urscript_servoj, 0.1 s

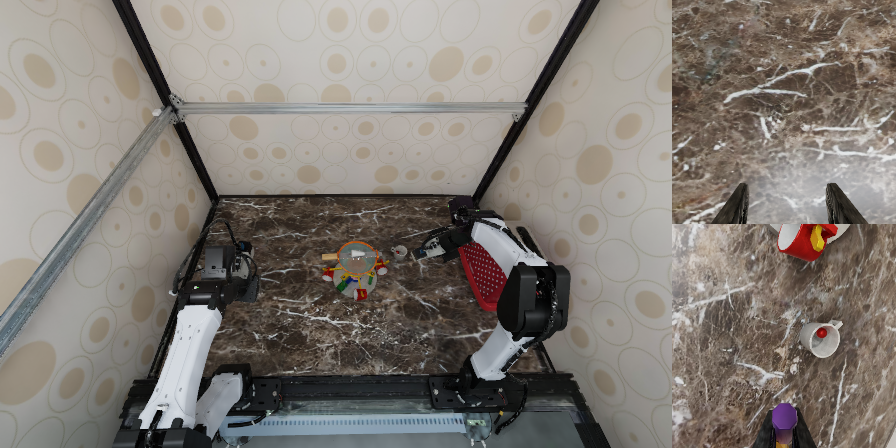R joints -1 101 81 -57 -19 -112, 375 -250 126, 21 33 -92, 88 35 33, 12. L joints 2 55 50 -54 5 8, 244 295 174, 53 -7 -85, -14 -99 0, 50. Camera -120 66 885, 63 -2 -77, -2 -100 1
servoj([-0.0088, 1.7585, 1.4128, -0.9919, -0.3273, -1.9524]) # right
rq_move(223) # right
servoj([0.0314, 0.9527, 0.8741, -0.9364, 0.0900, 0.1368]) # left
rq_move(119) # left

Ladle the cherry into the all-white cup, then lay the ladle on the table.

servoj([0.0787, 1.8428, 1.5192, -1.1300, -0.0566, -1.8980]) # right
rq_move(241) # right
